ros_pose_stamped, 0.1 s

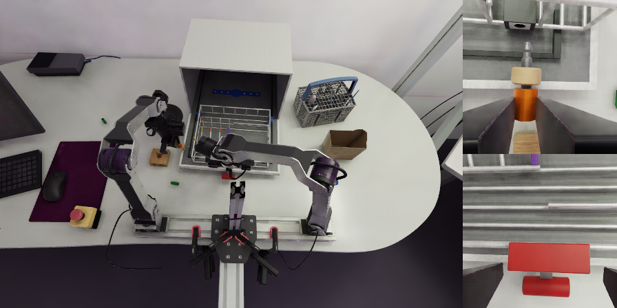R 210 18 113, 33 -3 -94, -7 -100 1, 77. L 303 231 90, -1 -21 -98, -100 7 0, 17. Camera -188 14 920, 48 0 -88, 2 -100 1
right_pose: {position: {x: 0.2102, y: 0.0179, z: 0.1130}, orientation: {x: 0.985, y: -0.034, z: 0.168, w: 0.011}}
right_gripper: {position: 0.0769}
left_pose: {position: {x: 0.3026, y: 0.2312, z: 0.0895}, orientation: {x: 0.679, y: -0.726, z: 0.074, w: 0.078}}
left_gripper: {position: 0.0166}

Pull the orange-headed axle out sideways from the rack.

right_pose: {position: {x: 0.2077, y: 0.0207, z: 0.1111}, orientation: {x: 0.986, y: -0.034, z: 0.165, w: 0.006}}
right_gripper: {position: 0.0775}
left_gripper: {position: 0.0000}
